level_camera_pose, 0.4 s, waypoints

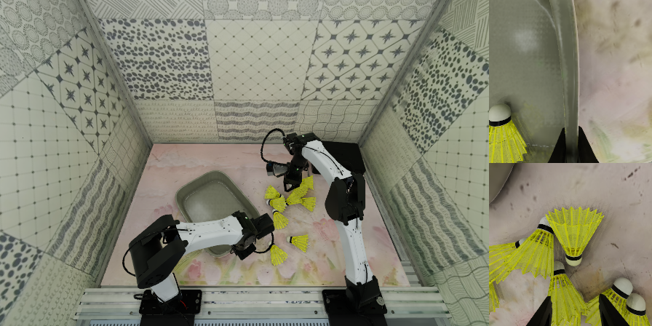R 187 787 519, -18 97 -14, 20 18 96, 45. L -22 831 281, -12 97 19, 58 22 -78, 9. Camera 878, 0 77 63, 100 0 0
R547697380482597486520518596045 L494708320488597519558522422009

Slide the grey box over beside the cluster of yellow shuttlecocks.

R547697379482597486520518596044 L493707317488598515559519422004
